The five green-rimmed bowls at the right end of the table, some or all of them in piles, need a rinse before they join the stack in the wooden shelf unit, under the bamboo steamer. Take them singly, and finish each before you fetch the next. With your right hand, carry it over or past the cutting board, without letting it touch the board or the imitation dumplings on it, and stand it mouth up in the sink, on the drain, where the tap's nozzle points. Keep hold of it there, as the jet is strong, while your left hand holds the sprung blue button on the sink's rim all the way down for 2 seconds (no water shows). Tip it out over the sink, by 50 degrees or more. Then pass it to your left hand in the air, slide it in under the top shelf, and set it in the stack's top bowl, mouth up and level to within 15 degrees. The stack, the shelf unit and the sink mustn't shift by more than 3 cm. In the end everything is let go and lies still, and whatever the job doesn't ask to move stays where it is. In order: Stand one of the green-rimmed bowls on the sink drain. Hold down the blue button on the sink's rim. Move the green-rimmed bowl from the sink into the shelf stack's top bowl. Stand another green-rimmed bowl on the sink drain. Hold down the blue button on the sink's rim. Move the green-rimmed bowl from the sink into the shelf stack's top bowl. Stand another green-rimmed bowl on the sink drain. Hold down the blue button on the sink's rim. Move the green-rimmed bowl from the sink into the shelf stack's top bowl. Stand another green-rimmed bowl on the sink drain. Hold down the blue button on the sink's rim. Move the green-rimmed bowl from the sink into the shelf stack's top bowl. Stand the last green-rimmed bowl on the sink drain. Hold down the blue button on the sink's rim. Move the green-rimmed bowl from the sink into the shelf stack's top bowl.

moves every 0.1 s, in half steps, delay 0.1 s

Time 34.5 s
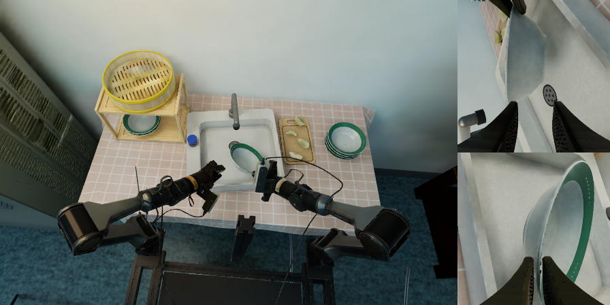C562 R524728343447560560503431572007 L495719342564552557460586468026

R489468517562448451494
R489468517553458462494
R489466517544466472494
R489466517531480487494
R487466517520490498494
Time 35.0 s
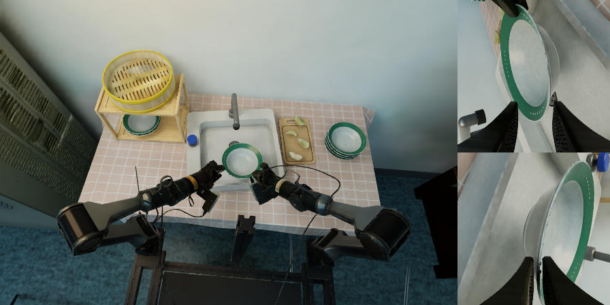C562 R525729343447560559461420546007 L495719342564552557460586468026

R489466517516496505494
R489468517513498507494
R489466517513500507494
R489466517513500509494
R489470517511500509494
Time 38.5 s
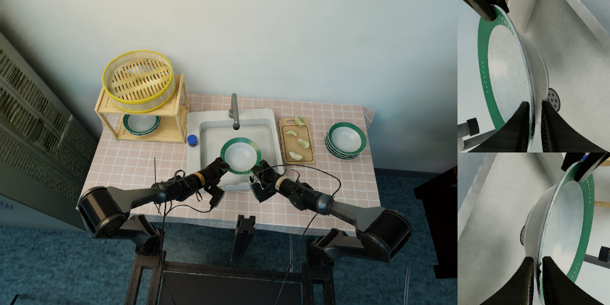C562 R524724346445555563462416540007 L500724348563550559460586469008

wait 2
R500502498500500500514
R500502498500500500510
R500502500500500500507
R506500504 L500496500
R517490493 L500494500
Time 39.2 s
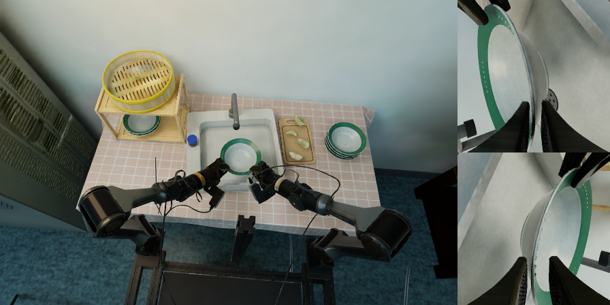C562 R523724345444555562461417539017 L500725348563551558459586469008

R526478478 L500494500
R544478472498506500500 L479498492498496498493
R556482473498508498500 L459500483496492500493
R590502493498524498500 L414500475494482498493
R617520511496538496500 L377498472494474498493
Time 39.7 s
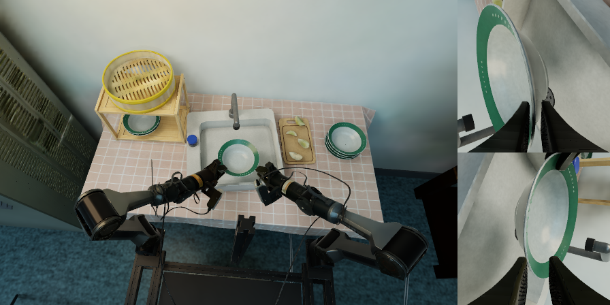C562 R530718342446552566466414539017 L494724346561552560461585466008

R645536533498552498500 L352492476496462498493
R658542544498562498500 L342490480498456498493
R664540549500568500500 L341488491500446498493
R665534551502570502500 L337490497502438498493
R667536551502572500500 L350498510500436500493
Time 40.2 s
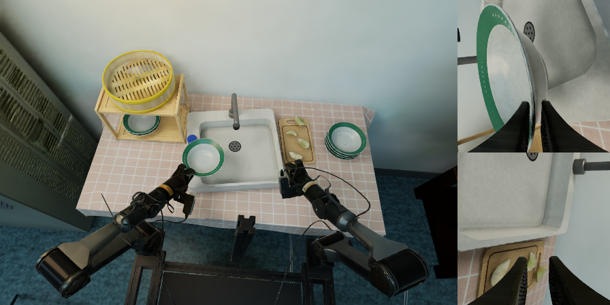C562 R561723351477551583485414549017 L463721343539550577476586456008

R668536549500572500500 L363504519500436502493
R672536545500572498500 L380504534500440504493
R674534542500572500500 L387504545500442504493
R662524541502566500500 L401500562500450502493
R651518538504562500500 L412494575504458502493
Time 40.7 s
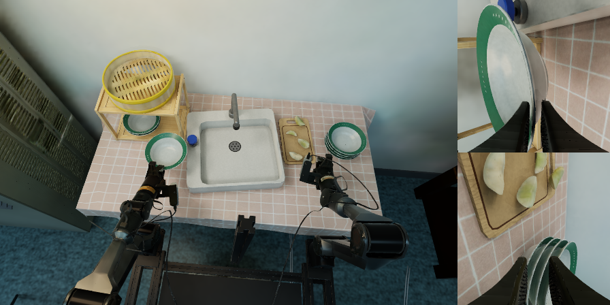C562 R594731360519552583511415551017 L437724350502553585496585447008

R619514529502546498500 L421488589508466501493
R592512519502536498500 L423488596510470501493
R555508510500520498500 L426494602508474499493
R528504504500510498500 L426498604508476499493
R514502501 L439502585508482499493
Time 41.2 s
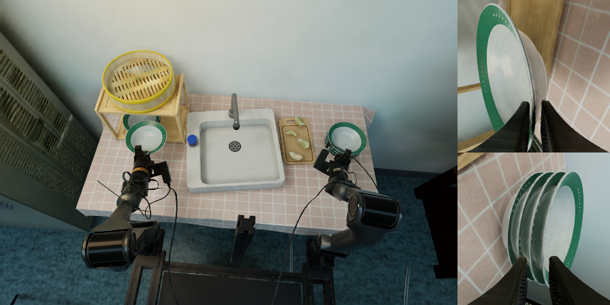C562 R609734364537551577522414546017 L422726368483554583508584447008

R510502501 L451500566508486499493
R510502501 L471496540506492500493
R510502499 L486494521506496500493
R508502499 L495492510
R504500500 L497492508
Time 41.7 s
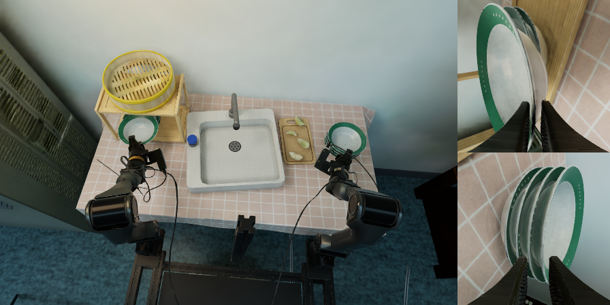C562 R610734364538551577522414546017 L416727375478552583511585449008

L496492506
L496494506
L496494506
L498494504
L500496504
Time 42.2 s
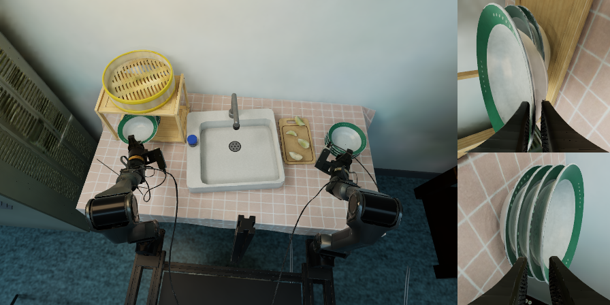C562 R611734364539551577522414546017 L416726376478551583512586450008

hold
hold
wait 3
L500500520498502500493
L499498542498500498493
L495502563
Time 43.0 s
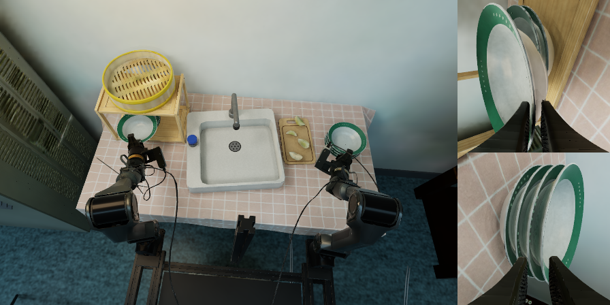C562 R611734364539551577522414546017 L415726378478550584512586451008

L492508571496502496493
L491522565
L492532557
L493540541
L495542533
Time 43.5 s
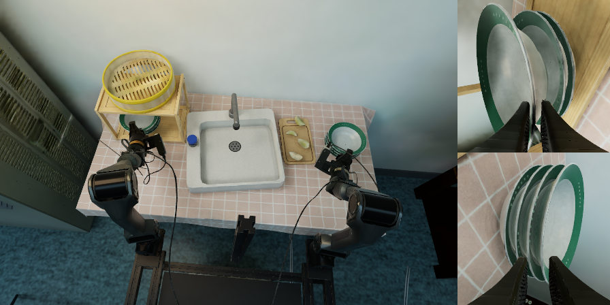C562 R611734364539551577522414546017 L414730393480552583512585449008

L498536524
L500532522
L501526516
L501522514
R505502508 L503512508
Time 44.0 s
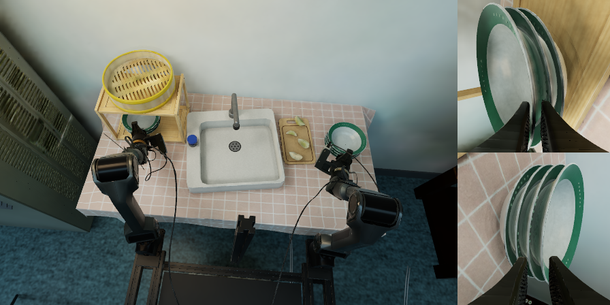C562 R611734364539551577522414546017 L413737397479553583512585449008

R511502515 L502506504
R512504519 L504504500
R510506519 L504504500
R503508516 L504504500
R503508514 L504504500
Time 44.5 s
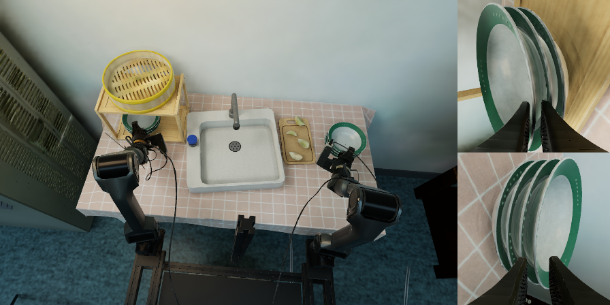C562 R613734367540551576522414546017 L413737398479552583513586450008

R501506510 L504504498500502500514
R501504508 L504504498500502500507
R498504504 L505500490
R498504502 L506500477
R496504502 L509494459
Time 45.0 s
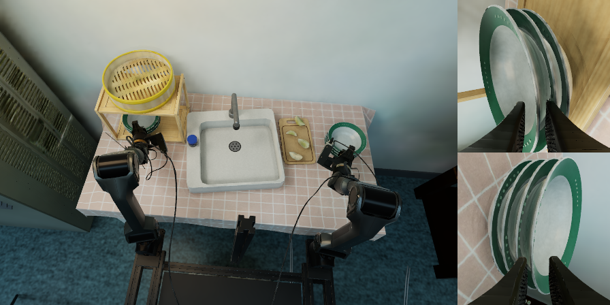C562 R614734369540551577522414546017 L413737398479550584512586451015

R496504502 L512488445
R496504502 L512488443
R498502500 L512488449
L507496465
L504502478
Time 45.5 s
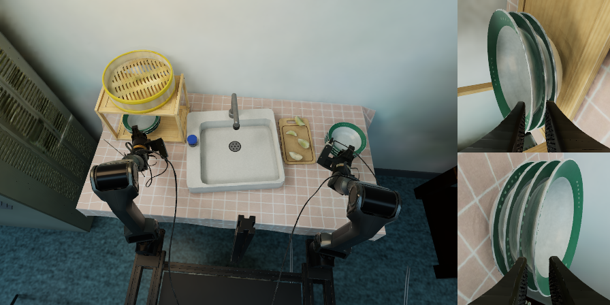C562 R613735369539551577522414546017 L415733390480549585512587452015

L501508486494500500500
L499508486494500500500
L499508486494498498500
L499508486
L499506490
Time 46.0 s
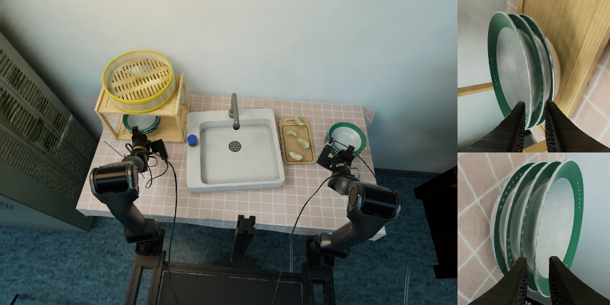C562 R613735369539551577522414546017 L415733389480551584512586451015

L500504494
L500502496
hold
hold
hold
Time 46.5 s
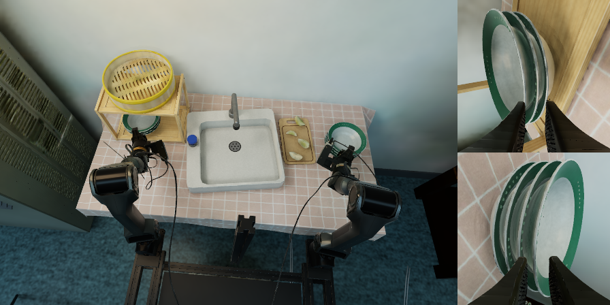C562 R613735369539551577522414546017 L415734388480552583513586450015

hold
R500500504
R501502508
R501502512
R503502512
R503502512
R503502510
R503504508
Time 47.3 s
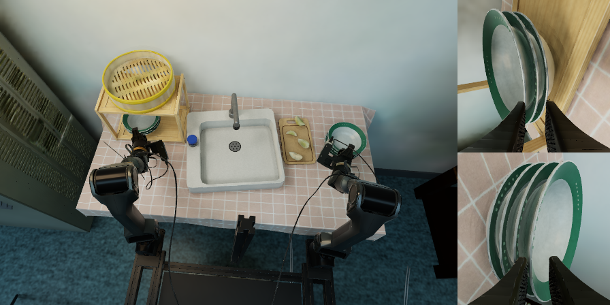C562 R614735371539551577522414546017 L415734388480552583513586450015

R502504506
R504506506
R505508510
R505506508
R502502506
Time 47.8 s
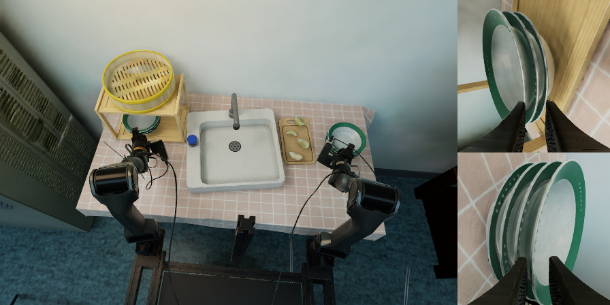C562 R614736371539552576523415547017 L415734388480552583513586450015

R500502502500500500484
R500506500498500500484
R500506500498500500495
hold
hold
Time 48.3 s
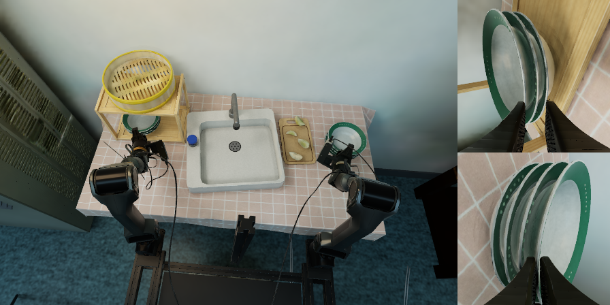C562 R614737371538553576523415548003 L415734388480552583513586450015

hold
R502476500502498498498 L510496499496504500486
R504454500 L520494496492506501486
R498434500502492498498 L544486493486514499500
R494418502504488496498 L561478489480518500500
R462424507506478496498 L579470486474524498500
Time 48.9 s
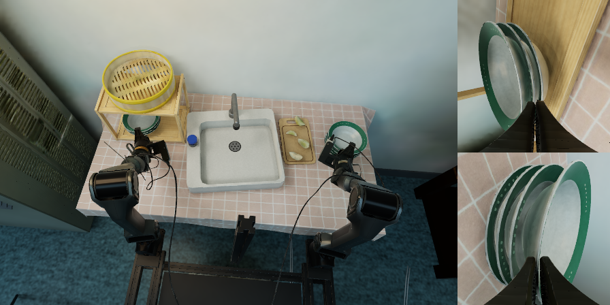C562 R614732370536554576522416550003 L420733386483556581511583445000

R431436512506468496498 L591466483470526498500
R383458515504456496498 L597464478466526499500
R349472518504448498498 L598464474464528501500
R329484516504444498498 L602462472462528501500
R322492510504444500498 L604460472462528503500
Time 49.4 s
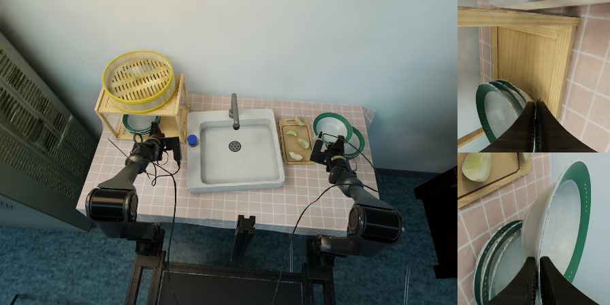C562 R592724373513553584506415553003 L441724382500574567498567426000

R322498506504444500498 L601462480464524503500
R324500506504446502498 L593464487466520505500
R324506504504448502498 L576476502468518507500
R324504508506448502498 L563488515471516508500
R324506510508450503498 L546502522477512508500
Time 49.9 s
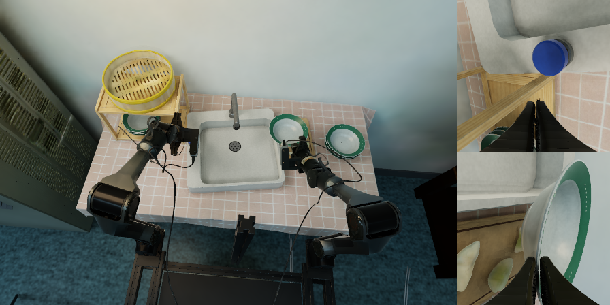C562 R560727373483556581487417554003 L459716380508586551485551415000

R324510510508452503498 L536512527481510508500
R330524507508456503498 L522530522486506505500
R338532503508458503498 L513544517490504503500
R372538502508468505498 L507554509494502500500
R400538502508476505498 L505558508
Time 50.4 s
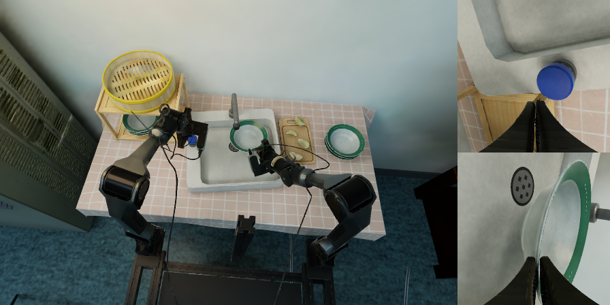C562 R525738372457557570468418548003 L465721384507591540478541411000

R440536505508486505498 L500558500
R466532507508494505498 L497556492
R483522507509498507498 L500548494
R487514507509498507498 L500542500
R490506503506498506498 L500540500
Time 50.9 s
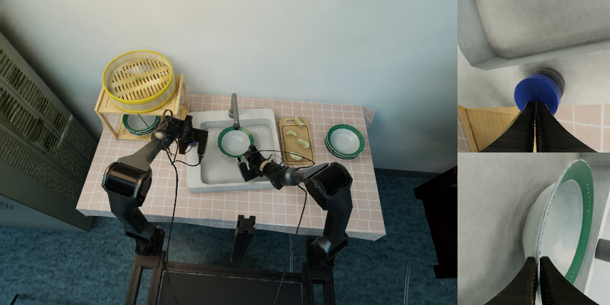C562 R518746373453554570468416544003 L464730382507591540478541411000

R494504498 L500540498
R496504496 L497548490
R496502494 L495558484
R496502494 L492566481494500502500
R496504494 L492574475492500503500
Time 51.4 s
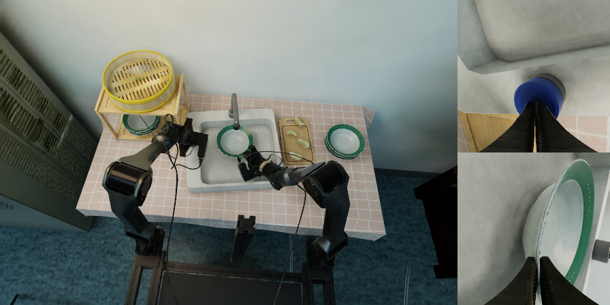C562 R518746374452553570469415542003 L465733383509588546479547414000

R498502494 L489580469488500505500
R498502496 L487584463483500507500
R500502496 L485582459479498508500
R500502496 L485580457475498510500
R500502496 L482580455473498510500
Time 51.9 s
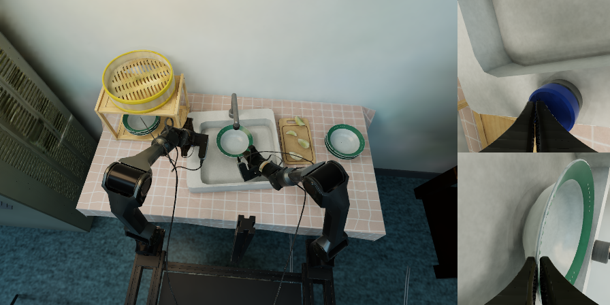C562 R517746374452552570469415542003 L466733386512584553481554418000

L482580453473500510500
L482578453473500510500
L482578453473500510500
L482578453473500510500
L482580453473500510500
L482580453473500510500
L482580453473500510500
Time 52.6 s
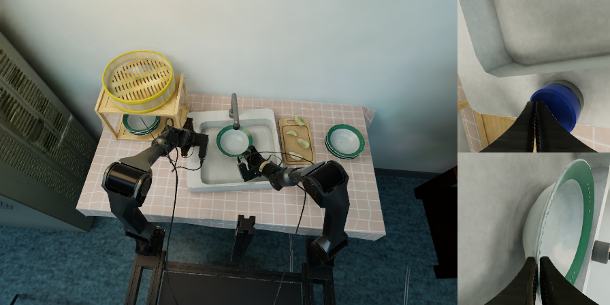C562 R517746373452552570469415542003 L466733386512584553480555419000

L482580453471500510500
L480580451471500510500
L482578451471500510500
L482578451471498510500
L482580451471498510500
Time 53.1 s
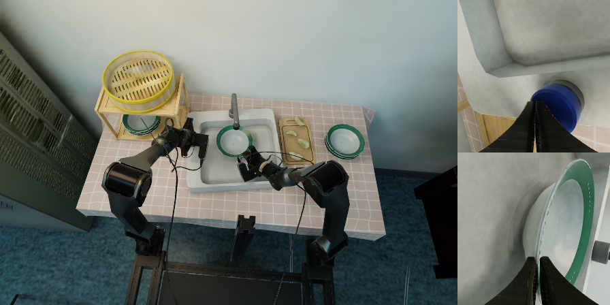C562 R517746373452552570469415542003 L466733386512584554480555419000

L482580451471498510500
L480580451471498510500
L480580451471498510500
L482580451471498510500
L482580451471498510500
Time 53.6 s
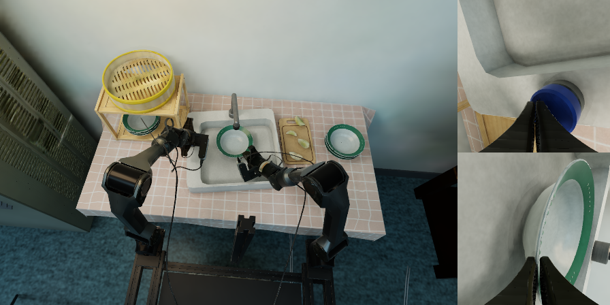C562 R517746373452552570469415542003 L466733386512584554480555419000

L480580451471498510500
L482580451471498510500
L482580451471498510500
L482580451471498510500
L482578451471498510500
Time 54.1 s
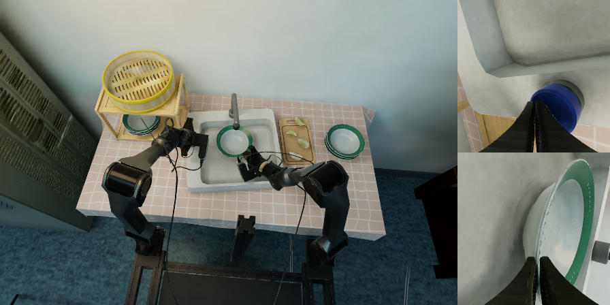C562 R517746373452552570469415542003 L466733386512584554480555419000

L480578451471498510500
L490534477471498510500
L498490500471498510500
L495468492471498510500
L493446489481498508500
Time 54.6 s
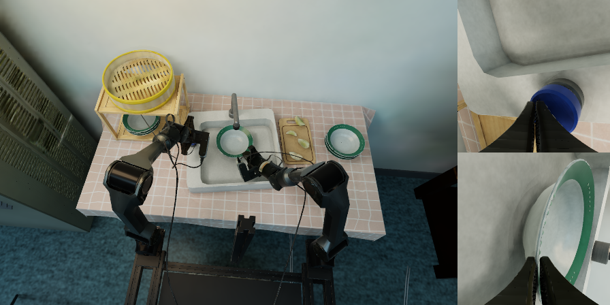C562 R517746373452552570469415542003 L466730386509589545478546414000

R502478496 L502444476492504503500
R502454494 L514430475504508498500
R506428473494502502498 L535436457515518493526
R509402461495504508498 L551450440523524490526
R515394431488510523498 L571472410533536483518
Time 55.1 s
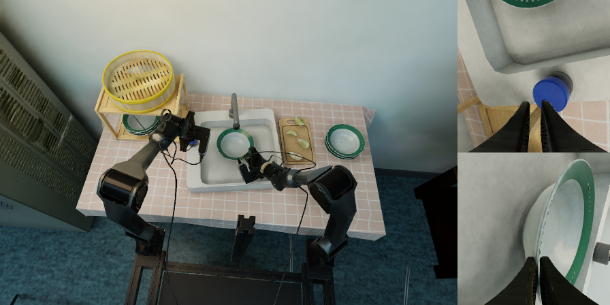C562 R518742368452557567466418546003 L469719380512588545474547416016

R518400404481516534498 L586486395542544479500
R519422406470526547498 L593494386548550474500
R516438422462534555498 L593498386550552470500
R510452451457546566498 L582498397546550470500
R504456470454554572498 L573498408542546473500
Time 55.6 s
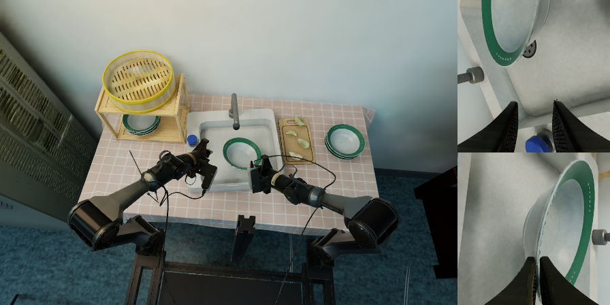C562 R522729348448560561492426566003 L485718355542570558459571443026

R497462490452558574498 L555494433532536477500
R494466504450562574498 L540492453524526480500
R493468513451560570498 L524488478515514487500
R493470515457554566498 L513490491509508491500
R493470517468544555498 L508490499506504496500
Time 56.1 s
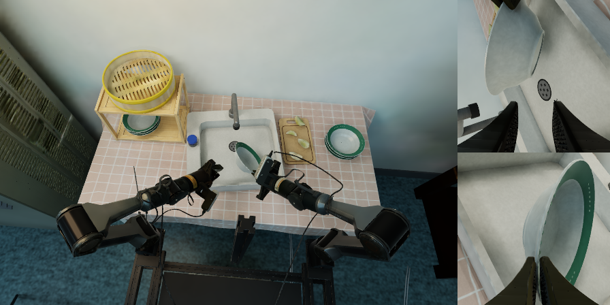C562 R523727344447561560548463580003 L494719343561554558459584465026

R491468517479534544498 L506494502
R491468517494518527498 L504494502
R491468519503510516498 L504494502
R493468519518494501498 L502496502
R493468519529482488498
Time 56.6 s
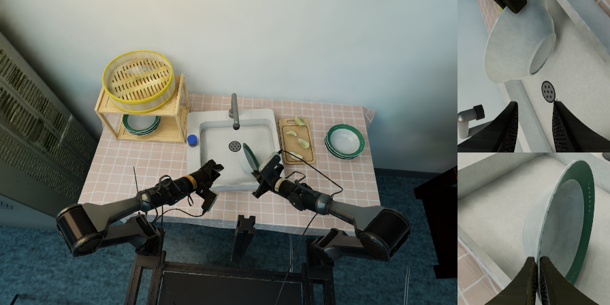C562 R522726344448561559566486573003 L494718343563552558460585467026

R493468519544466470498
R491468519555454458498
R493468519564444447498
R493468519569440440498
R493468519571438438498
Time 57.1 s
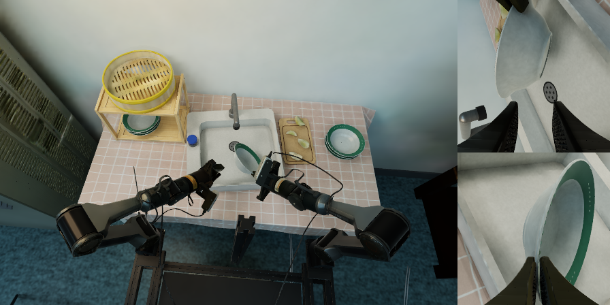C562 R523727343447561559529448580003 L494718343563551558460586467026

R494470521573438438498
R496470520566444445498
R494470521560450451498
R494468521549460462498
R493468519542468471498
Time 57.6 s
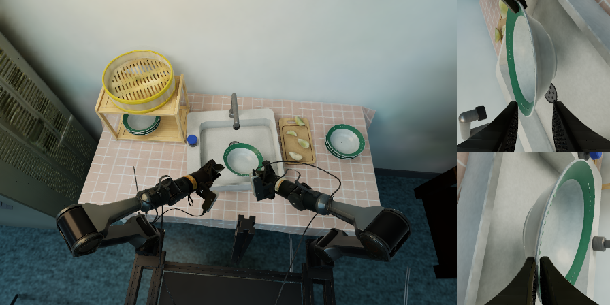C562 R524728343447561559470421554003 L494718343563552558460586467026

R493468519529482486498
R491468519520492496498
R491468519512500505498
R491468519511502509498
R491468519509502509498
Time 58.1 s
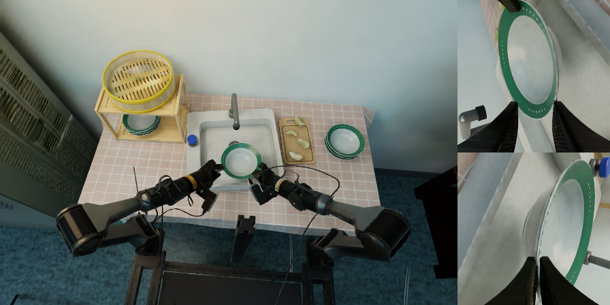C562 R525728344447561559458421544003 L494718343563552558460586467026

R491468519509502509498
R491470519509502509498
R493474517509502507498
R495480514506502506498
R499490508
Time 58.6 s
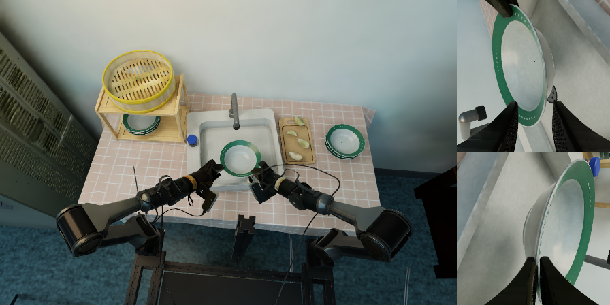C562 R523725345445557561462418542003 L494718343563552558460586467026

R500496504
hold
hold
hold
L509510509502500500500
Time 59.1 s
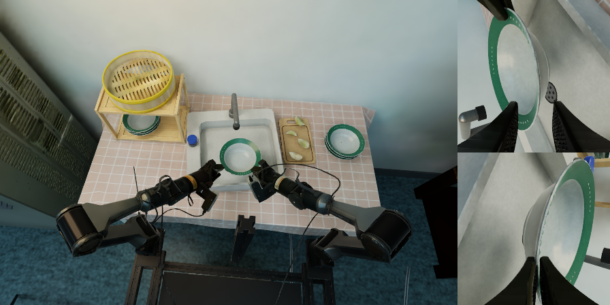C562 R523724346445556562462417541003 L494718343563552558460586467026

L518520519504500502500
L522522522
L522520522
L522514522
L524510522
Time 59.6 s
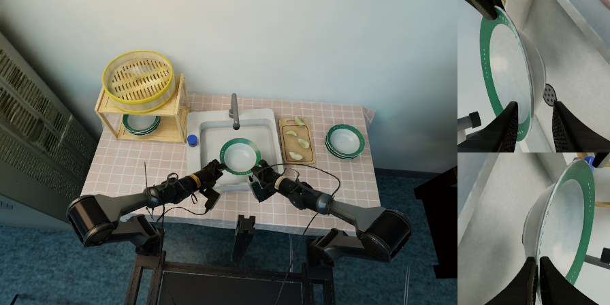C562 R523724346445556562462417541003 L497723346563552558458585469026

L518506519
L513502513
L507500507
L504500506
L504500506502498498475
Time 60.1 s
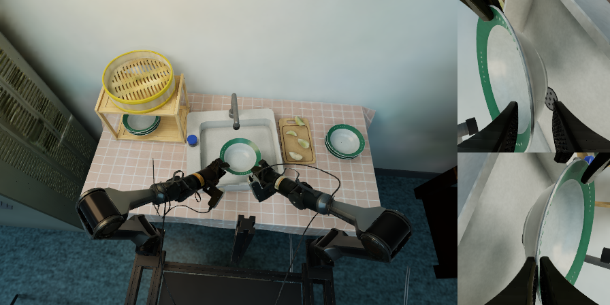C562 R523724346445556562462417541003 L499724348563551558459586469026

L502500504500498498475
L502500504500498500488
hold
hold
hold
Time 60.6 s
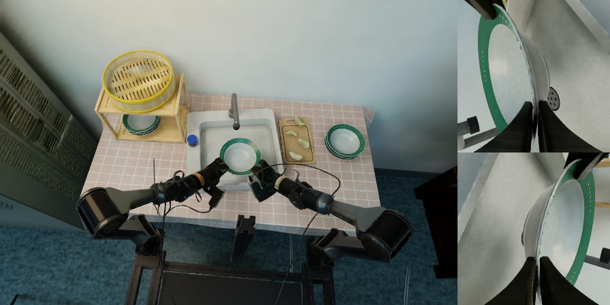C562 R523724346445556562461417541003 L500724348563551559460586469004

hold
R500502498498500500514
R500502498498500500514
R500502498500500500510
R502506496 L500494502
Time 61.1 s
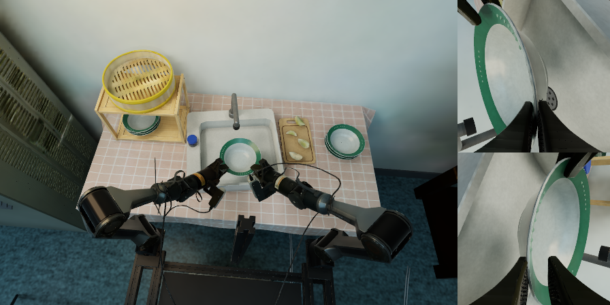C562 R523724346445556562463417542015 L499725348562552559458585469003

R511496485 L502494502
R524484472 L502494502
R539480467498502498500 L479498492500498498498
R552484468498506498500 L457504483496494500498
R587508489496522498500 L410502475494482500498
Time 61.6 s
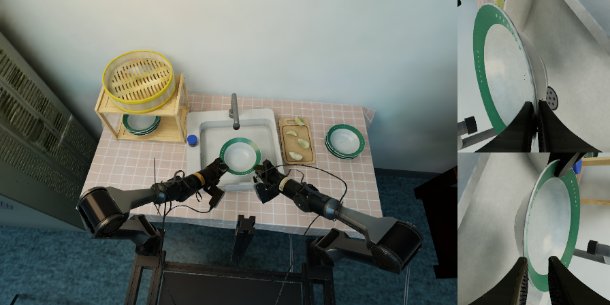C562 R527717343444552565466415539016 L497724347562552559460586467003

R619532509496538496500 L375498472494474500498
R645552529496552496500 L348490476496462498498
R656556540498560498500 L338488481498454498498
R660552547500566500500 L337486489500444498498
R662550549500570502500 L337488495502438500498
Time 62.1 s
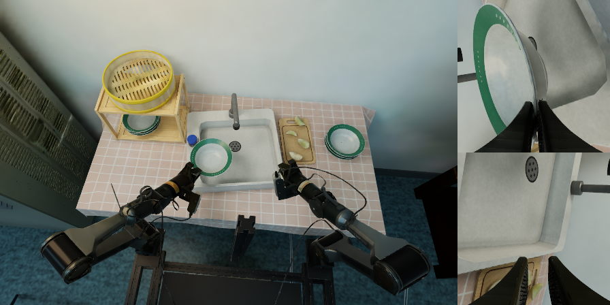C562 R554723350470552580481415549016 L469721344545552573471586457003

R664550545500572500500 L354494504500438502498
R666550543498574498500 L369498512500440504498
R668548539498576498500 L382500527500442504498
R669546537498576498500 L387498539500444504498
R657536536500570498500 L396496556502450502498
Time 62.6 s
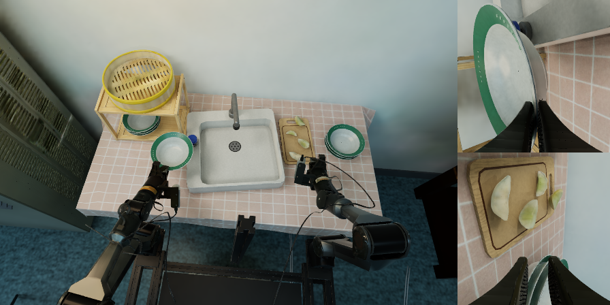C562 R587732360514552584509415552016 L442720348509552585491585448003

R647532534502564498500 L406488574504454502498
R614526523500550498500 L415484589508462501498
R587522515500538498500 L421484597510468501498
R549516506498520498500 L424490598510474501498
R524512500498510498500 L424496598510476499498
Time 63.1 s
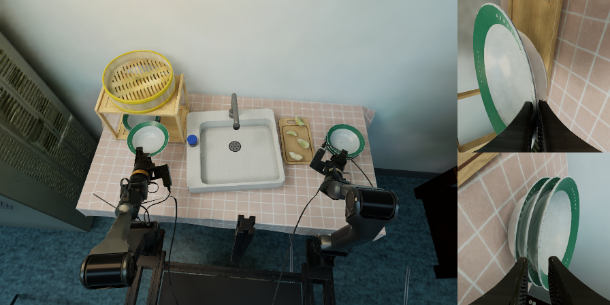C562 R608736366541551576525414544016 L424721364485553583505585447003

R510510497 L438500581508480499498
R506510496 L453500564508486499498
R504510496 L471496538506492502498
R504508496 L483494519506496500498
R504508496 L493492509
